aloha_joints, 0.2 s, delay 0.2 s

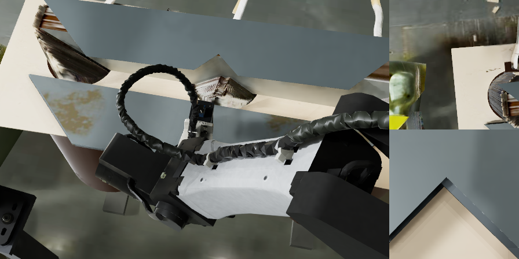R joints 78 111 55 -25 24 71, 137 5 -24, 43 5 -90, 10 -100 -1, 92. L joints 13 77 98 -83 6 10, 278 354 312, 47 0 -88, 1 -100 0, 93. Camera -96 -66 705, 39 11 -91, 28 -96 0
[0.221, 1.350, 1.712, -1.456, 0.102, 0.182, 1.00, 1.361, 1.945, 0.959, -0.431, 0.421, 1.237, 0.99]

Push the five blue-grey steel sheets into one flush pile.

[0.221, 1.350, 1.712, -1.456, 0.102, 0.182, 1.00, 1.287, 1.962, 1.022, -0.481, 0.430, 1.147, 1.00]
